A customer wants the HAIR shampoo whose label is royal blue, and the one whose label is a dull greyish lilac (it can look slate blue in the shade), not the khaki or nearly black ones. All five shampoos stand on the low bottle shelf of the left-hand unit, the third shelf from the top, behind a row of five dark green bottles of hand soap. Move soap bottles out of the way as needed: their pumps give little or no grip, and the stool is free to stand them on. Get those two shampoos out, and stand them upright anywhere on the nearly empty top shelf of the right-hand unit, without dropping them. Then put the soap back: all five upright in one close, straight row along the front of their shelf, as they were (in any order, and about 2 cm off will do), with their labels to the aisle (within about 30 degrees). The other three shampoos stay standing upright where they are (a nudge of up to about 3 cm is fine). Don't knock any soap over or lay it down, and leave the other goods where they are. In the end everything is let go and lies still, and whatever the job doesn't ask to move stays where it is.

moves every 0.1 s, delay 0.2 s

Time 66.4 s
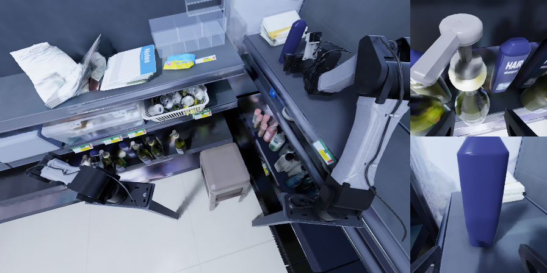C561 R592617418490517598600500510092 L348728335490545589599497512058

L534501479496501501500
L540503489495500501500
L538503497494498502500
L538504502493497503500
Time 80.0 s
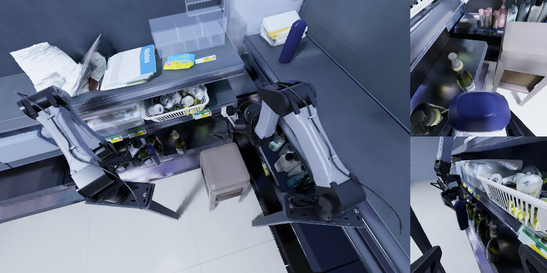C561 R498658352401509510510503599092 L427687338573550546550507414055

R481527480500488500500 L538463497499507489490
R481529481500488500500 L540465499499506489490
R477537481499487499500 L546463499499508489490
R482533480497488498500 L539467498498507489490
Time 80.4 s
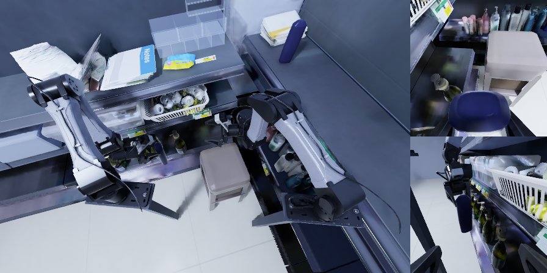C561 R490668349400507500500499600092 L440680337579551535538505407055

R482534479496488498500 L537469500498505489490
R481535480496488498500 L539470501499504490490
R479540479496487498500 L546469500499506490490
R480542476495487497500 L547470500499507491490
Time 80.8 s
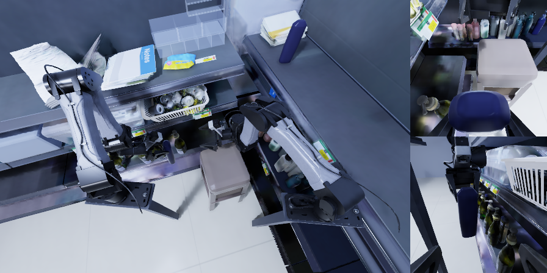C561 R484675347401506492492497600092 L450676338582550529532503405055

R481540477494487497500 L541473504500505492490
R477529479495490497500 L525477506501502493490
R474518481495493496500 L513480505501500494490
R474510482495495496500 L505483502500499495490
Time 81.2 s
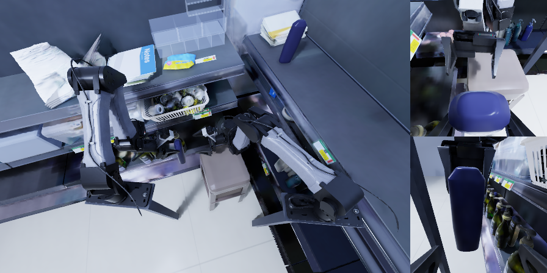C561 R477686343402506482482497598092 L463673337586547521524500403055

R479508488495498497500 L503485499500500496490
R483509493495500497500 L502485498501501496490
R487511496495501496500 L503485498501502495490
R489512495494501496500 L503487498501502496490
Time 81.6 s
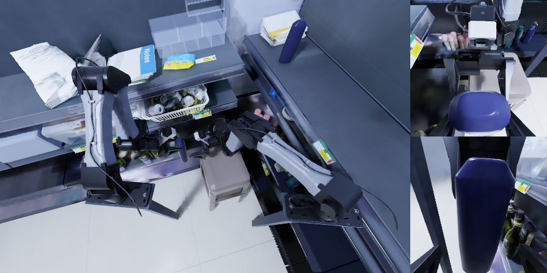C561 R469685338403506476476496597092 L464672338585547522526499403055

R490512495494501496500 L503490498501502496490
R490512495494501496500 L503494496500502496490
R491512494494501495500 L502497496499502497490
R491511495494501495500 L501498498
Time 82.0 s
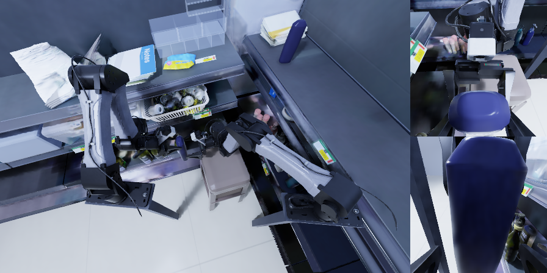C561 R466685337403506476476495597092 L464669338587545522525500403055

R491511495494501496500
R494509497495501496500
R497510497494501496500
R500511497494501496500
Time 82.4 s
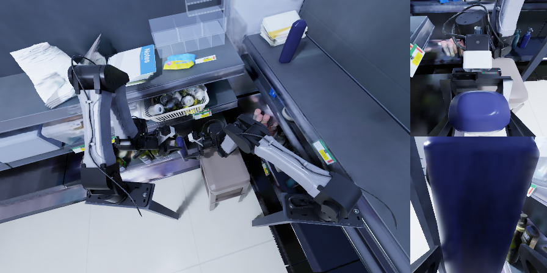C561 R463686337403506476476496597092 L465668338588543521524499403055

R500510497494501496500
R500510497495501496500
R500510497495501496500
R500509496495501497500
